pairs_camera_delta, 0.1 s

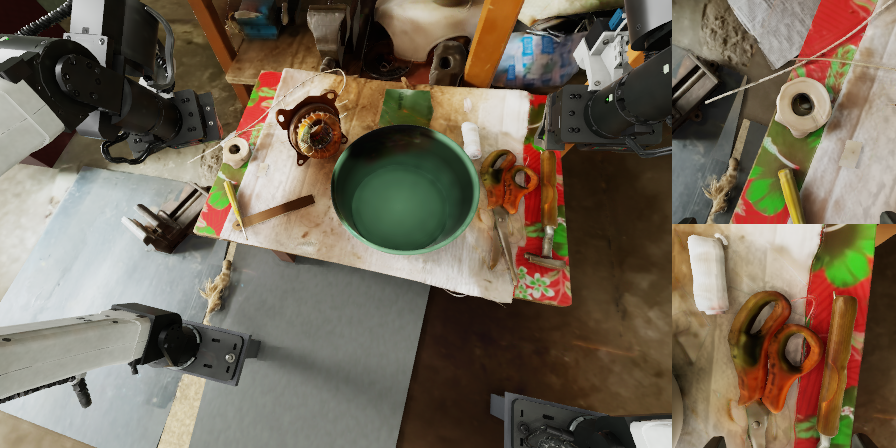R 313 -118 437, 11 4 99, 99 6 -11, 57. L -231 -144 510, 1 -8 100, 98 -20 -3, 83. Camera 877, -10 -37 -92

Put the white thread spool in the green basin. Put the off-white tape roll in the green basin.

R: position x=-12 y=-26 z=+23 rotation rx=+1.7 ry=+1.1 rz=+0.5 grip=-1 | L: position x=+4 y=-10 z=+22 rotation rx=+2.5 ry=-2.9 rz=-5.7 grip=-1
